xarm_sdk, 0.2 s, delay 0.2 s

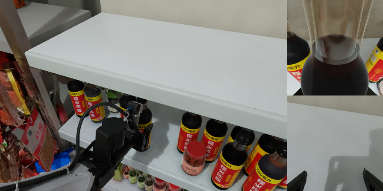R 274 -275 419, 85 -1 -52, 0 -100 1, 92. L 301 117 152, 92 -31 -24, -31 -95 0, 64. Camera -132 39 638, 76 12 -64, 16 -99 0
right.set_servo_cartesian([273.7, -275.2, 419.3, 178.4, -58.5, 1.4])
right.set_gripper_position(850)
left.set_servo_cartesian([300.7, 117.4, 151.5, -179.7, -76.0, -18.6])
left.set_gripper_position(593)

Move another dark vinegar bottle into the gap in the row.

right.set_servo_cartesian([273.7, -275.2, 419.3, 178.2, -58.6, 1.6])
left.set_servo_cartesian([330.0, 76.7, 194.5, -196.5, -82.8, 0.7])
left.set_gripper_position(214)
